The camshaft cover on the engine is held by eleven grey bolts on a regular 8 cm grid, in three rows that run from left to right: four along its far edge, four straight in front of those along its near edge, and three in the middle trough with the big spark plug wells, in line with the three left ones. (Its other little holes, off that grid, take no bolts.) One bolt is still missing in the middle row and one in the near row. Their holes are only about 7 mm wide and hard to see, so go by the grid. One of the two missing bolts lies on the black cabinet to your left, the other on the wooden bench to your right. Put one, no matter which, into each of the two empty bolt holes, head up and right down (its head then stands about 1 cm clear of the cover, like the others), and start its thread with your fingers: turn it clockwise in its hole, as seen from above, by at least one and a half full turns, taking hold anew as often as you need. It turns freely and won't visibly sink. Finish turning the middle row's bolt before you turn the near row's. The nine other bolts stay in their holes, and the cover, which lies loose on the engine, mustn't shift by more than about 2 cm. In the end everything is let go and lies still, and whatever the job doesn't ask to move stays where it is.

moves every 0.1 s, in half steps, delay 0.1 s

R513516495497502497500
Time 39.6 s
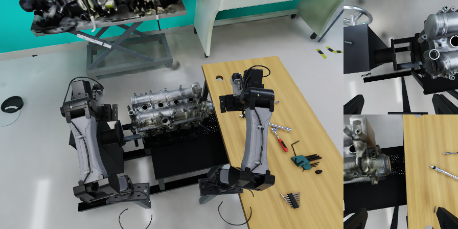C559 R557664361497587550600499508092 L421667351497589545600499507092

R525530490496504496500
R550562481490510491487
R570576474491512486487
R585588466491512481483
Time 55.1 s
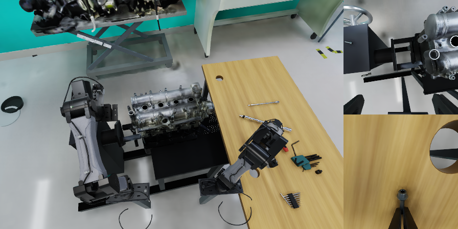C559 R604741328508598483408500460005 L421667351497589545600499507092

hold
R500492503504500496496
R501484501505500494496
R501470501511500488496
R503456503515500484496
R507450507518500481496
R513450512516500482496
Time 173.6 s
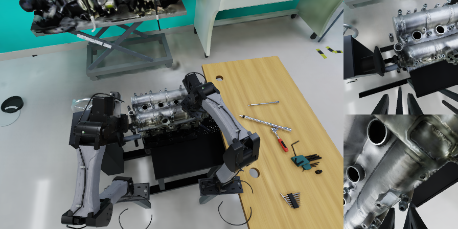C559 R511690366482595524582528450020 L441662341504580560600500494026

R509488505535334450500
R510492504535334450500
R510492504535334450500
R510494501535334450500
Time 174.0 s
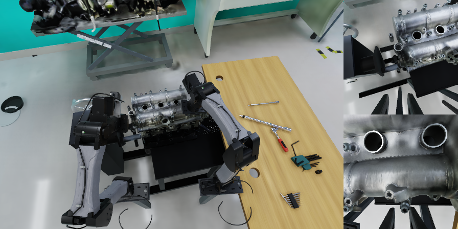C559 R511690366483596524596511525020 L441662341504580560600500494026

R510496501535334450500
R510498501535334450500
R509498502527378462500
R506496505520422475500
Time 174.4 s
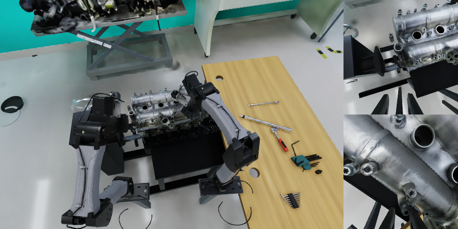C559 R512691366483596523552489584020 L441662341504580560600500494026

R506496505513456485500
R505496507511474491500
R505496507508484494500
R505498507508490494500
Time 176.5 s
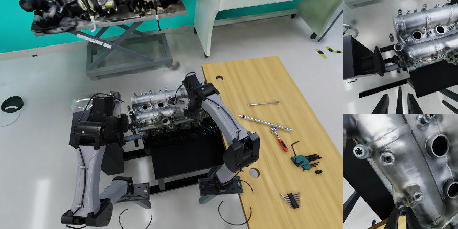C559 R512691366485596525527480594012 L441662341504580560600500494026

R501502499487572520500
R501502499480610531500
R500502497475636537500
R499502499472650542500
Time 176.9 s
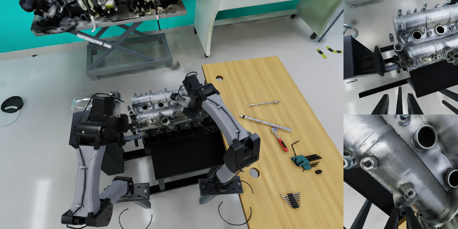C559 R513691367485595526556487582012 L441662341504580560600500494026

R499502499471656547500
R499502499471662547500
R496502499470664548500
R496502499470666548500
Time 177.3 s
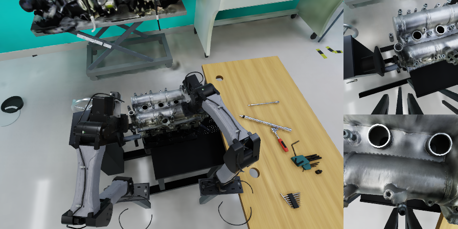C559 R513691366485595526596508526012 L441662341504580560600500494026

R497502500470666548500
R497504500470664548500
R497504500470664548500
R497504500470666548500
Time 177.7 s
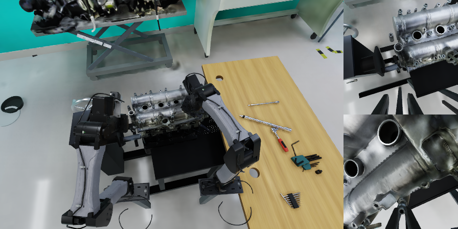C559 R513691367485595526583527452010 L441662341504580560600500494026

R496504502468666550500
R496504502468666550500
R496504502476622535500
R497506500483578522500
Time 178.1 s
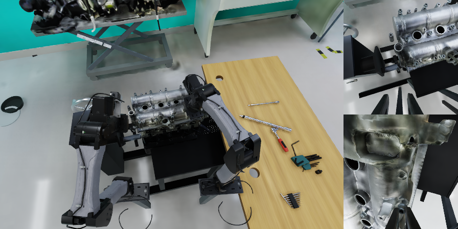C559 R513690367485595527522530407010 L441662341504580560600500494026

R497506500489542512500
R497506500492524509500
R497506500493514505500
R496506499494510503500
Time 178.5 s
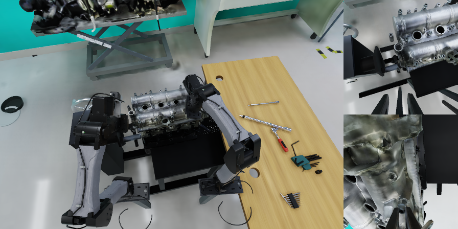C559 R513690367485595527499527404010 L441662341504580560600500494026

R496506499494508503500
R496506499494508503500
R497504500494506503510
R497502500494506503510
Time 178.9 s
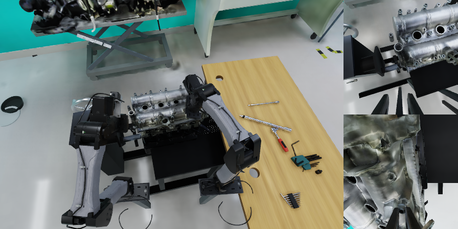C559 R513690367485595527497527404011 L441662341504580560600500494026

R498496496494504503507
R500492494494504500500
R502476491496496499500
R506460487500490497500
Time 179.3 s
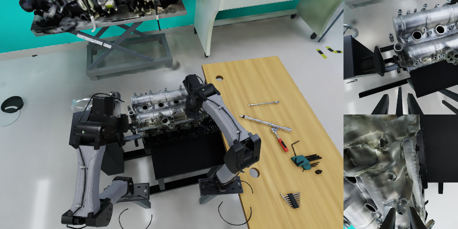C559 R512690367484595527497527404019 L441662341504580560600500494026

R512438481508462488506
R518428471513436477506
R532418459523406466506
R546414450529386459500
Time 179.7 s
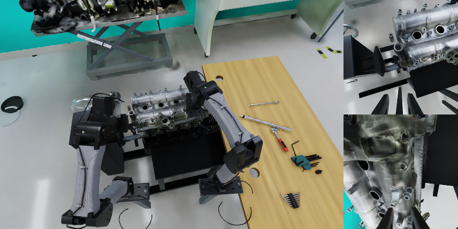C559 R512683367483594530516533407025 L441662341504580560600500494026

R568418440537376450500
R583420435544372446500
R596430433549374437500
R599448430551376430500
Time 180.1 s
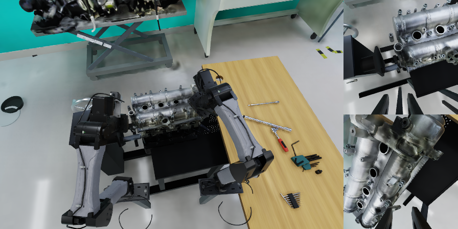C559 R520671360482590540569540440027 L441662341504580560600500494026

R595462435546384423500
R588464445547392421500
R567470459538414432500
R551474468531432442500
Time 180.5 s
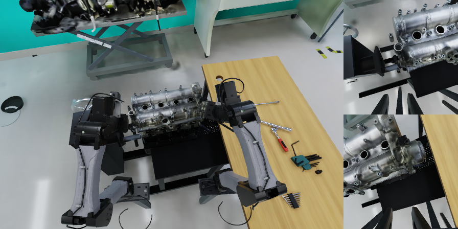C559 R535665350486584552598521493027 L441662341504580560600500494026

R525480485519456461500
R513488495510474477500
R507490501506486487500
R507490501504494493500
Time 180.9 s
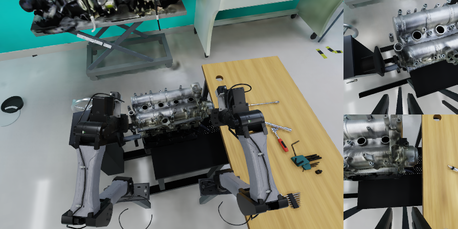C559 R539664347488581557598503517027 L441662341504580560600500494026

R507490501504498496500
R506490500
R506490500
R504490501
